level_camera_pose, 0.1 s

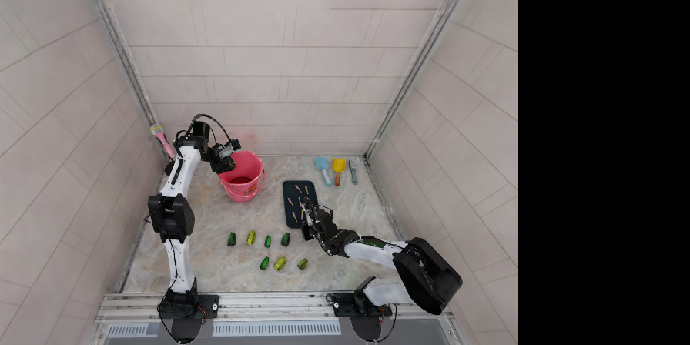R 207 846 426, -23 71 67, -94 0 -33, 22. L -121 664 615, 54 76 38, -33 -22 92, 61. Camera 892, 0 76 65, 100 0 0
R552711357477571567406500467022 L470666404554576538467478592061

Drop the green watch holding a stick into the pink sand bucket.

R553709359481565573403500475022 L469667405554575538467477591050
